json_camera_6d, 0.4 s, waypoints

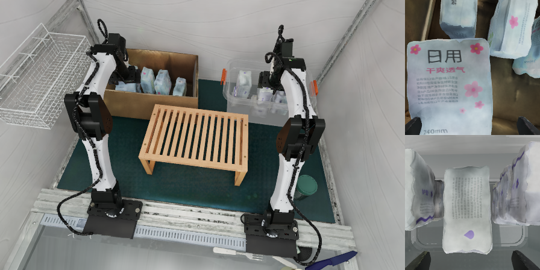R 293 -214 933, 6 2 100, 99 14 -7, 74. L -332 -237 958, -7 15 99, 99 -6 8, 91. Camera 879, 3 -53 -85
{"right": {"position": [0.293, -0.214, 0.933], "rotation": [0.140, -0.990, 0.011, 0.988, 0.139, -0.066], "gripper": 0.074}, "left": {"position": [-0.332, -0.237, 0.958], "rotation": [-0.077, -0.986, 0.149, 0.994, -0.065, 0.083], "gripper": 0.091}}

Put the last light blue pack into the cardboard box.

{"right": {"position": [0.290, -0.201, 0.858], "rotation": [0.129, -0.988, -0.089, 0.989, 0.135, -0.058], "gripper": 0.092}, "left": {"position": [-0.306, -0.251, 0.879], "rotation": [-0.035, -0.999, -0.024, 0.998, -0.036, 0.053], "gripper": 0.092}}
